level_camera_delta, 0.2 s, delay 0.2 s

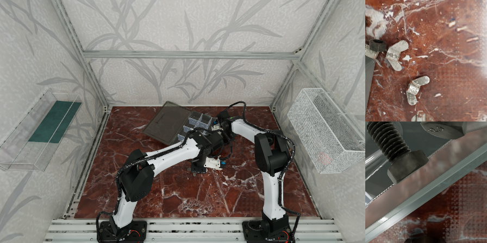R 217 872 544, -7 99 15, 90 0 43, 20. L 74 776 356, 5 100 8, -11 8 -99, 18. Camera 886, 0 77 63, 100 0 0

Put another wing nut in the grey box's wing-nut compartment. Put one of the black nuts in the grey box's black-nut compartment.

R501501496498500499487 L468491617502394497482
